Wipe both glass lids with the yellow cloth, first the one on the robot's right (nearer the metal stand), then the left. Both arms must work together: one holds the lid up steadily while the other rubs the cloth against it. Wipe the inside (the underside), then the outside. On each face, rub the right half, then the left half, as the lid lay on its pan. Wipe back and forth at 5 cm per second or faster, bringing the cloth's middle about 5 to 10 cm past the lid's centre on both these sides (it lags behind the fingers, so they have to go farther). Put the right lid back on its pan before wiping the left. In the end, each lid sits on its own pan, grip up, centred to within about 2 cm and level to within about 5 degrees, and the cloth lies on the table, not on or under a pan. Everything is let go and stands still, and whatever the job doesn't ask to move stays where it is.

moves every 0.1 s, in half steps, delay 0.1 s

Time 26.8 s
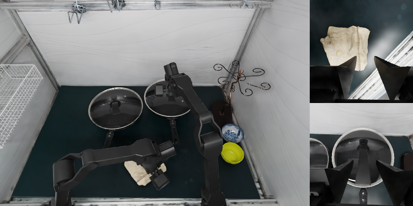C550 R522676418501580559600498501056 L495706322507600506559501419043

L503496492502500497500
L503496492
L503496492502500497500
L503496492
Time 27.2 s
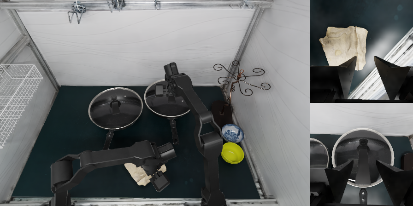C550 R522676418501580559600498501056 L496706320509599507559501419043

L501496496
hold
hold
hold
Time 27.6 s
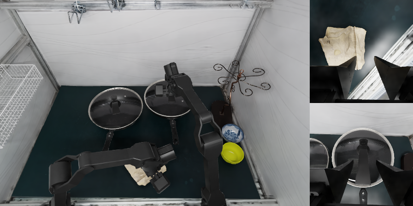C550 R522676418501580559600498501056 L496705320510599508558501419043

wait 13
L500514500
L501524503
L501532503
L501530503
L499526502500498500500
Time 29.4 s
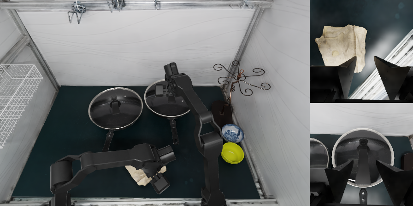C550 R522676418501580559600498501056 L496710320510599508559501419043

L499524502
L497524501
L500522500
L500518500
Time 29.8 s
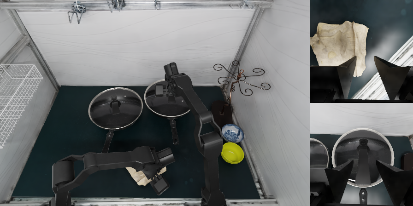C550 R522676418501580559600498501056 L496714320510599508559501420043

L500512500
L499512502
L500512500
L500512500
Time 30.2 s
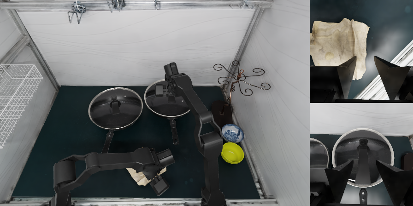C550 R522676418501580560600498501056 L496717320510599508559501420043

L498512499
L499512502
L499512502
L500512500
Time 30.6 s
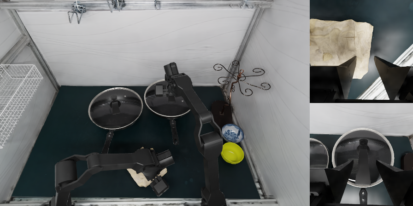C550 R522676418501580560600498501056 L496719320510599508559501420043

L498510499
L501508498
L499510502
L499510502
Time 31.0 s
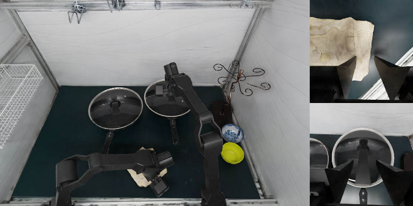C550 R522676418501580560600498501056 L496721320510599508559501420043

L498510499
L498510499
L498510499
L498508499
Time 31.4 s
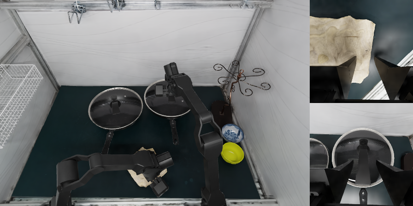C550 R522676418501580560600498501056 L496722320510599508559501420043

L498506499
L497506501500500500460
L497504501500500500460
L501504496497500501470
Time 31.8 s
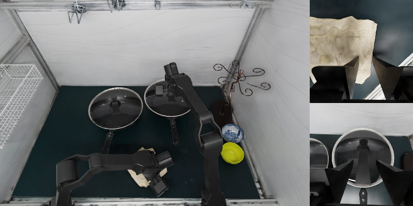C550 R522676418501580560600498501056 L496722320511599509560501420021

L497508498499500502488
L493506503501500503494
L492508502501500503494
L493506503501498503494
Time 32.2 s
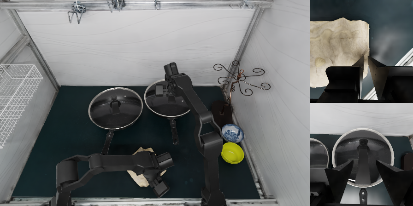C550 R522676418501580560600498501056 L497722319512599508559499419007

L493506503
L494506501
L496506502
L493506503
L493506503
L493506503
L493506503
L493506503
L493506503
L493506503
L493506503
L494504501
L493504503
L493506503
L493506503
L493504503
L494506501
L494496501506500509494
L494486501513500513494
L494484501523500520494
L500486500529500522494
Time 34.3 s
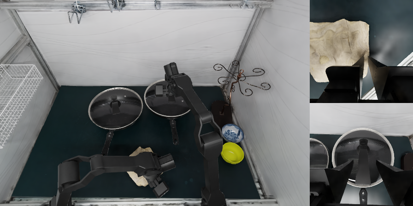C550 R522676418501580560600498501056 L495721320505599515559509420007

L502480501531500523494
L497476505525500524494
L492476512518500517494
L488480518511500509494
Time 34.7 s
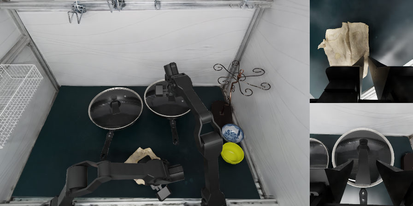C550 R522676418501580560600498501056 L495717321490594533555533423007

L487492520
L486500522
L485512519
L488516518
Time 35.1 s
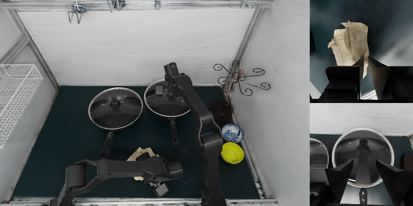C550 R522676418501580560600498501056 L493716325488593536554536424007

L491522513
L493524510
L495516504500502500514
L497508501500502500510
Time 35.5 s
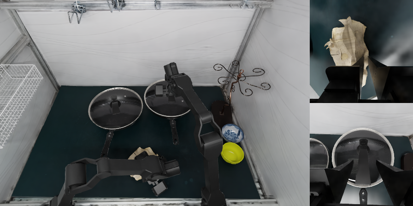C550 R522676418501580559600498501056 L491719327488593536554536424007

L498504499500500500509
hold
hold
hold
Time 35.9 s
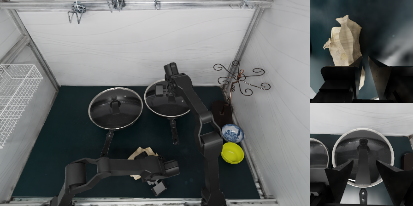C550 R522676418501580559600498501056 L491720327488593536554536424015

hold
hold
L501496498497500501500
L503490495494500501500
L507482493489498498500
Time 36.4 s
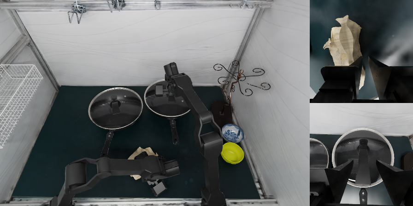C550 R522676418501580560600498501056 L491720327488593535554535424015

L509476489487496498500
L506474494482496498500
L503472499481496497500
L492478509478496497500
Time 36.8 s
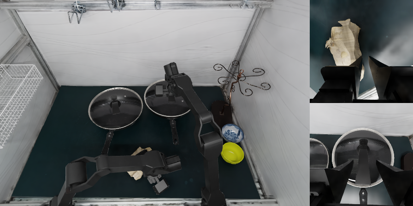C550 R522676418501580560600498501056 L492715325488596525556527422015

L491478513479498496500
L489480517480500494535
L489480517481500492535
L487482516481500492521
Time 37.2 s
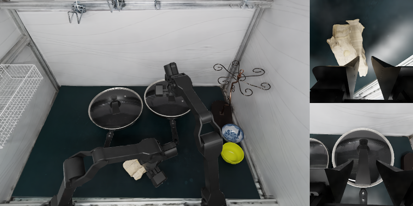C550 R522676418501580560600498501056 L490712328491599510558514420040

L489480517482498491500
L487482516484498492500
L494490508491500496500
L499496502
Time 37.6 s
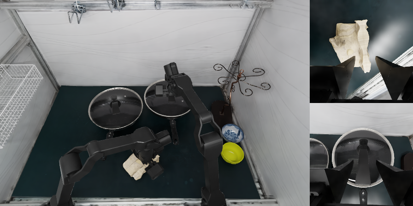C550 R522676418501580560600498501056 L488709331496600499560502420050

hold
hold
hold
L506510506500492500495
L511516509500484500495
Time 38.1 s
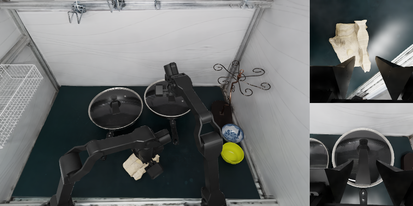C550 R522676418501580560600498501056 L488708331496600498559501420050

L511524509498484499500
L508524506498488499500
L505526503500494500500
L502528501
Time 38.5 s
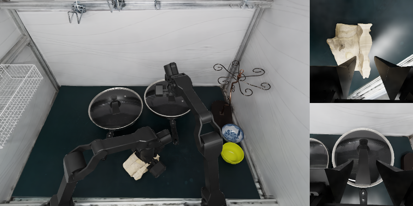C550 R522676418501580560600498501056 L489713333496600498567501426044

L502526501500498500500
L502526501
L500526500
L500518500
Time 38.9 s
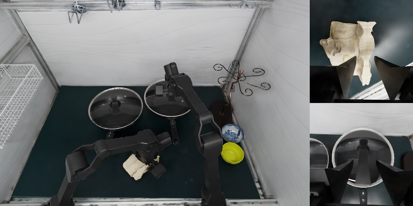C550 R522676418501580560600498501056 L489718333496600498568501427044

L500506500
L501498498500500500495
L500498500500500500495
L499498502501500498495
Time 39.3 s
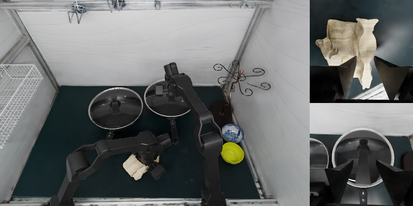C550 R522676418501580560600498501056 L489720333496600497568501427039

L502500501501500498495
L500500500500500500495
L500496500500500500495
L500500500500500500495
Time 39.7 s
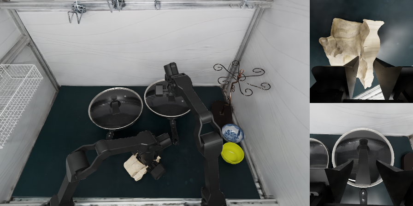C550 R522676418501580560600498501056 L489720333496600498568501427030

L502500501500500500495
L500500500500500500495
L501500498500500500495
L500500500500500500495
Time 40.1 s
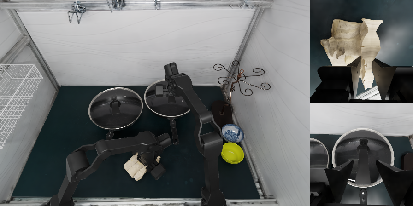C550 R522676418501580560600498501056 L489720333496600498568501427019

L498500499500500500495
L500502500500500500495
L498500499500500500495
L498500499500500500495
